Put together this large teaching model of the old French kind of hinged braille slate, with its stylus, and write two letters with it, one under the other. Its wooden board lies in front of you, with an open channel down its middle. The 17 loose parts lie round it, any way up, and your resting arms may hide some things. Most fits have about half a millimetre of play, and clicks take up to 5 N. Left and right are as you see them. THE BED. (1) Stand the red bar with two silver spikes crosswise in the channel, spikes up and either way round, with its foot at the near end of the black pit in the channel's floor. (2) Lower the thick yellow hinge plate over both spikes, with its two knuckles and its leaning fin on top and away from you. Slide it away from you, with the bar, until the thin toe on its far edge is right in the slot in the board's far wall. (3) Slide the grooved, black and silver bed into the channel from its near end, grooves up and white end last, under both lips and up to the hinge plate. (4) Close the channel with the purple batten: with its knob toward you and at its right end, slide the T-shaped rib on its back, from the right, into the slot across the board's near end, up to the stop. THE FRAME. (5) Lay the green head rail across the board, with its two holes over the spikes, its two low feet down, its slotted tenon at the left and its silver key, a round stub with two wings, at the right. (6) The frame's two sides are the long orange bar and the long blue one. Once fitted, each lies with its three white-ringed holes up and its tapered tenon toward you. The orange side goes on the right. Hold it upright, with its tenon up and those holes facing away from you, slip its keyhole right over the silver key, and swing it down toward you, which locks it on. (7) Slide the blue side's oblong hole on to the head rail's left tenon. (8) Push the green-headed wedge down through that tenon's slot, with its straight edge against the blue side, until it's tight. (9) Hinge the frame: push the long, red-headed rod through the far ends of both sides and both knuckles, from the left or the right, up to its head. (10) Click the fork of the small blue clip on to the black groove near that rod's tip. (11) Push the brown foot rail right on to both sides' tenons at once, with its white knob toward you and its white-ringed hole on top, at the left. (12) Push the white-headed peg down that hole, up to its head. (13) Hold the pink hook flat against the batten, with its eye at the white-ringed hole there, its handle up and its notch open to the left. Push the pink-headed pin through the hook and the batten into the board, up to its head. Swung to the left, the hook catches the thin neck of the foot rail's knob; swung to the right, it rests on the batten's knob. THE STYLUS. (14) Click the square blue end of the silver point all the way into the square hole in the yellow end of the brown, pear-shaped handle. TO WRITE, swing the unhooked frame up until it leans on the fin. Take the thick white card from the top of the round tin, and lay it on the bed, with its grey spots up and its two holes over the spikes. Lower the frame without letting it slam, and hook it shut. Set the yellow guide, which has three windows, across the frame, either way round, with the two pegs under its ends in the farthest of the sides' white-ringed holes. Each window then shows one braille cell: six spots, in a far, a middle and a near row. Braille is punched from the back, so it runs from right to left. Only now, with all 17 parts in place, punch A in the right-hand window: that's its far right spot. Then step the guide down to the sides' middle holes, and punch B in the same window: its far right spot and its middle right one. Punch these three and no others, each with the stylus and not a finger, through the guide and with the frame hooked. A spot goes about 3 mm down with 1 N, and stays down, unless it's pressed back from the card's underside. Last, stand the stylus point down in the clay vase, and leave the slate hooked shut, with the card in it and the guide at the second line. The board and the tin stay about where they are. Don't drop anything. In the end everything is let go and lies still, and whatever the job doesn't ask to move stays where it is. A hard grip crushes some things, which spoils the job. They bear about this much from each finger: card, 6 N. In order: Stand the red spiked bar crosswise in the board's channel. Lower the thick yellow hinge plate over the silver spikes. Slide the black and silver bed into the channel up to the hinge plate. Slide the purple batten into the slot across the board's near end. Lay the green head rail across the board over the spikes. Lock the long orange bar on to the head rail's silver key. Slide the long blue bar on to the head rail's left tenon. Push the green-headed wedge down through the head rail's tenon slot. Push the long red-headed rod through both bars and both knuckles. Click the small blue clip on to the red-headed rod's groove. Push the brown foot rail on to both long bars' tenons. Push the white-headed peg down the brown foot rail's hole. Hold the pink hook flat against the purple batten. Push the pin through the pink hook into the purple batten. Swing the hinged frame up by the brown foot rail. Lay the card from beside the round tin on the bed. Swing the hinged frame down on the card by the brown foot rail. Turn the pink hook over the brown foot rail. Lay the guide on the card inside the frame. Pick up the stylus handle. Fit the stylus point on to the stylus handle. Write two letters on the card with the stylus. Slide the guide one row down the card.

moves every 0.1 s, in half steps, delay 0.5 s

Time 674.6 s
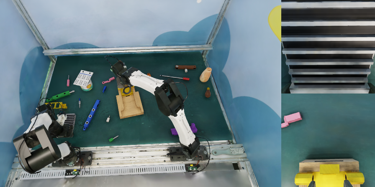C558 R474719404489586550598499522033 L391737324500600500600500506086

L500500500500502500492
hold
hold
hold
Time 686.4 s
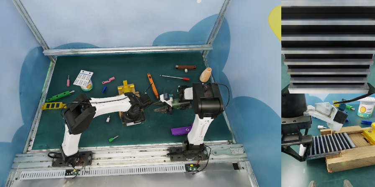C558 R516718360403523496495500600033 L489731341500600499597500524084

L500498504
L500498504
L500498504
L500498504
L500498504
L500498504
L500498504
L500498504
L500498504
L500498504
L500498504
L500498504
L500498504
L500498504
L500498504
L500498504
L500498504
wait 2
L501502492496502500514
L500506482492502501508
L502506480490502499506
L501510470486502500500
L505494469487502493500
L509476473489502491500
L509466473489502489500
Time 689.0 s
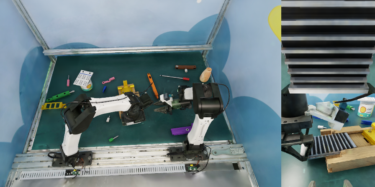C558 R516718360403523496495500600033 L489730343500600501597500524087

L507456475489502489500
L505444471491502493500
L502432468496502496500
L499430458509500507500
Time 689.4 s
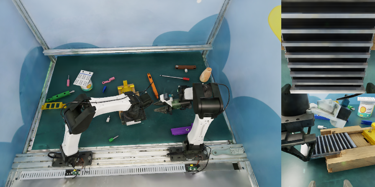C558 R516718360403523496495500600033 L489730344499600503597500524090

L492432445520498516500
L494452432541498522500
L492468432559494526500
L495508440573494522500
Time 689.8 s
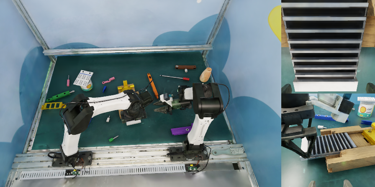C558 R516718360403523496495500600033 L490725345500600505597499524090

L490546449579494519500
L489566469569494508492
L496572484558496500492
L494562503538494494484
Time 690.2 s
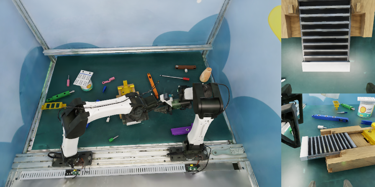C558 R516718360403523496495500600033 L491716341492597524597503522090

L492550515519494494484
L490540515508496495484
L485540512500498498484
L478542504494498505484
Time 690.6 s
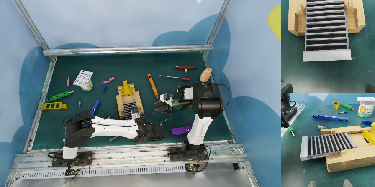C558 R516718360403523496495500600033 L492721333485579559598504520085

L477540494491500507484
L479536488489502509484
L478534484489504511484
L476534483489504511484
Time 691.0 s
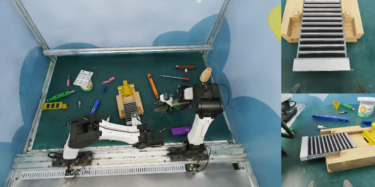C558 R516718360403523496495500600033 L493725336487569571597496523061

L476532481489504511484
L476532481489502511484
L478530482489502511487
L478530482487502511490
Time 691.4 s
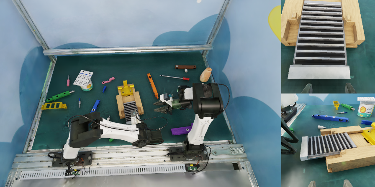C558 R516718360403523496495500600033 L493726339487568572597493524036

L478530480487502511493
L478530480487502510500
L478530480487502510500
L478530480487502510500
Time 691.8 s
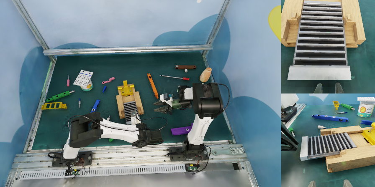C558 R516718360403523496495500600033 L493726339487568572597493524012

L478530480487502510500
L478530480487502510500
L482528482489502509500
L490522483489502505500
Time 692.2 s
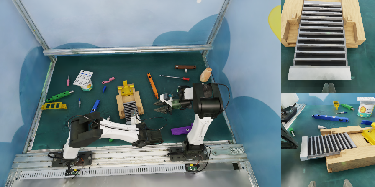C558 R516718360403523496495500600033 L493726339487568572597493524000

L494516487490502503500
L496514486492502503500
L497512488492502503500
L499510490494502503500
L499510490494500503500
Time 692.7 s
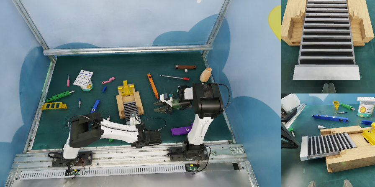C558 R516718360403523496495500600033 L491728338485569571597497524000

L499510490494500503500
L499510490494500501500
L499508490494500501500
L499508490
L499508490
L499504494498500500500
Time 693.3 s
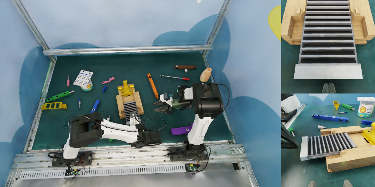C558 R516718360403523496495500600033 L490729338485569570597498523000

L500500500500500500500
L502502496
L501504492496502500500
L501506488
L500508486494502501500
L500508486494502501500
L501508488494502501500
L501508488
L501508488
L501508488
L501508488
L499506490
L499504492
L499502494
L499502494
L500500496
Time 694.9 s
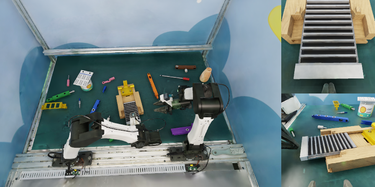C558 R516718360403523496495500600033 L490729338485570570597498523000

L500500496
L500500496
L500500496
L500500496
